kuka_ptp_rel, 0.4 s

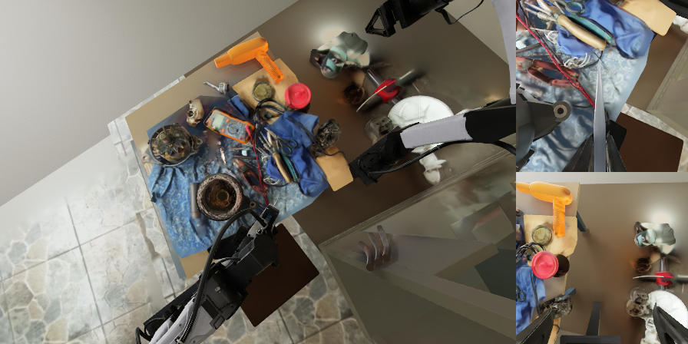R joints -13 77 98 -84 -7 -11, 278 -444 297, 47 1 -88, 0 -100 -1, 92. L joints -83 74 44 -21 -9 -14, 68 64 109, 24 -60 -76, -91 -40 4, 10. Camera 83 76 780, 16 -12 -98, -60 -80 0

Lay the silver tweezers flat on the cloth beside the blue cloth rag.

L: PTP_REL {A1 0.74, A2 12.74, A3 -0.88, A4 13.72, A5 2.05, A6 2.35}
L: GRIP(0.0)
